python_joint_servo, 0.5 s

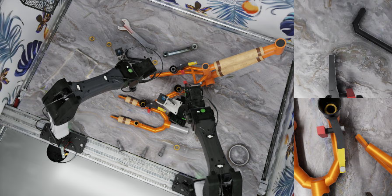R joints 29 88 61 -45 -21 -51, 261 -93 105, 8 47 -88, 99 -13 2, 39. L joints -36 108 80 -53 -27 -78, 355 140 85, 38 29 -88, 68 -73 6, 26. Camera 15 -73 1181, 23 8 -97, 35 -94 0
right.servo_j([0.500, 1.527, 1.070, -0.783, -0.370, -0.886])
right.gripper.move(0.039)
left.servo_j([-0.633, 1.887, 1.402, -0.921, -0.479, -1.361])
left.gripper.move(0.026)

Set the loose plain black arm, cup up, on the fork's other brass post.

right.servo_j([0.507, 1.508, 1.073, -0.791, -0.379, -0.886])
right.gripper.move(0.040)
left.servo_j([-0.611, 1.919, 1.374, -0.922, -0.512, -1.354])
